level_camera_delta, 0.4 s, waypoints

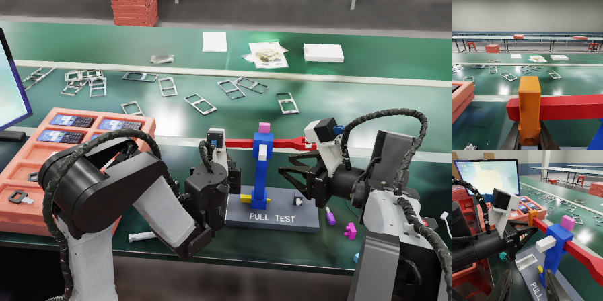R 118 494 542, -80 17 57, 58 0 81, 37. L -12 557 650, 10 1 100, 100 -1 -10, 18. Camera 730, 0 64 76, 100 0 0

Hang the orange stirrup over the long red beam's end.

R500500500500500500501 L498504498499501502482
